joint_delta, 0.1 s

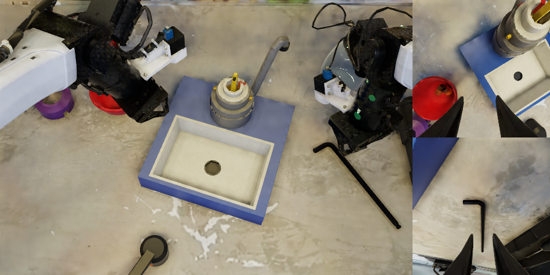R joints 7 109 81 -66 2 -23, 333 -263 59, -7 -4 -100, 50 -87 0, 31. L joints -24 110 89 -47 13 23, 396 91 109, 23 -36 -91, -77 -63 5, 53. Camera 4 0 696, 48 0 -88, 0 -100 0

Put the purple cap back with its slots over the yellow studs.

R500500500500500500501 L539453471555545558501
